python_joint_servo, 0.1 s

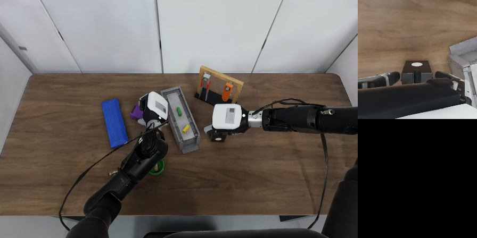R joints -78 -49 118 0 -24 -9 -23, 414 -122 72, -9 1 -100, 8 100 0, 58, tips -50 117 172, -45 193 168, -39 123 101, -55 122 97, -76 121 92. L joints -29 11 -37 0 120 7 -56, 518 150 56, 28 59 -76, 88 -47 -4, 67, tips 32 113 180, 30 198 176, 27 120 107, 46 120 106, 66 124 106. Camera 71 40 828, 47 -2 -88, -4 -100 0
right.servo_j([-1.364, -0.862, 2.051, 0.001, -0.416, -0.155, -0.401])
right.gripper.move(0.058)
right.move_thumb(-0.050, 0.117, 0.172)
right.move_index(-0.045, 0.193, 0.168)
right.move_middle(-0.039, 0.123, 0.101)
right.move_ring(-0.055, 0.122, 0.097)
right.move_little(-0.076, 0.121, 0.092)
left.servo_j([-0.512, 0.190, -0.642, -0.003, 2.103, 0.131, -0.977])
left.gripper.move(0.067)
left.move_thumb(0.032, 0.113, 0.180)
left.move_index(0.030, 0.198, 0.176)
left.move_middle(0.027, 0.120, 0.107)
left.move_ring(0.046, 0.120, 0.106)
left.move_little(0.066, 0.124, 0.106)

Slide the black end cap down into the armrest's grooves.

right.servo_j([-1.371, -0.862, 2.072, -0.005, -0.421, -0.148, -0.423])
right.gripper.move(0.013)
right.move_thumb(-0.049, 0.122, 0.171)
right.move_index(-0.045, 0.188, 0.168)
left.servo_j([-0.480, 0.301, -0.534, -0.180, 1.933, -0.031, -0.949])
left.gripper.move(0.077)
